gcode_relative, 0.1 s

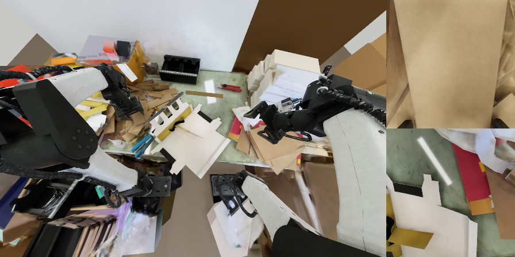R 226 -245 166, 35 28 -89, -60 -66 -44, 93. L 329 282 54, 0 -3 -100, 49 -87 2, 62. Camera 52 -3 547, 38 -1 -92, -1 -100 1

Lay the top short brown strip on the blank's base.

T1 G91 G1 X0.0 Y0.0 Z0.0 A0.0 B0.0 C0.0 S94.0
T2 G91 G1 X0.0 Y0.0 Z0.0 A0.0 B0.0 C0.0 S51.7
